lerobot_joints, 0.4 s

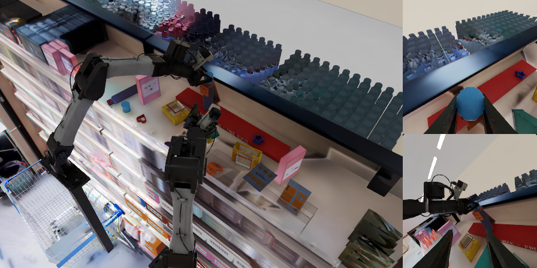R joints 34 119 50 79 1 31, 443 -6 217, 83 53 18, 54 -67 -51, 58. L joints -14 131 109 -11 14 9, 615 110 195, 75 -43 -51, -50 -86 -1, 38. Camera -190 -532 1023, 50 42 -75, 64 -77 0
{"right_j1.pos": 34.0, "right_j2.pos": 119.1, "right_j3.pos": 50.4, "right_j4.pos": 78.9, "right_j5.pos": 1.5, "right_j6.pos": 30.9, "right_grip.pos": 63, "left_j1.pos": -13.8, "left_j2.pos": 130.5, "left_j3.pos": 109.3, "left_j4.pos": -10.5, "left_j5.pos": 13.8, "left_j6.pos": 9.1, "left_grip.pos": 41}

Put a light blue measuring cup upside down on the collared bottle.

{"right_j1.pos": 34.0, "right_j2.pos": 119.1, "right_j3.pos": 50.4, "right_j4.pos": 78.9, "right_j5.pos": 1.5, "right_j6.pos": 30.9, "right_grip.pos": 63, "left_j1.pos": -13.7, "left_j2.pos": 130.7, "left_j3.pos": 109.3, "left_j4.pos": -10.6, "left_j5.pos": 14.2, "left_j6.pos": 8.9, "left_grip.pos": 58}
